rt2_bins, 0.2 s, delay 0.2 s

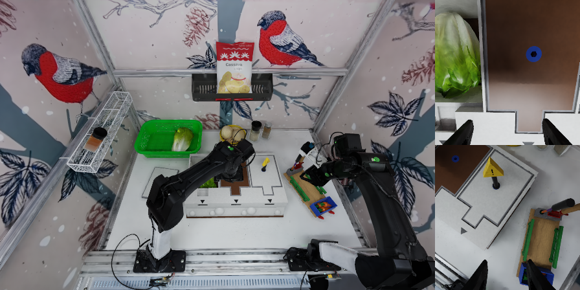R 254 -273 266, 41 29 -87, 57 -82 0, 43. L 294 30 172, 23 1 -97, 1 -100 -1, 72. Camera -113 78 878, 65 -1 -76, -1 -100 0

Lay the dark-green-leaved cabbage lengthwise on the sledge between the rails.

0 128 128 128 128 128 128 137 150 157 123 127 121 131 0
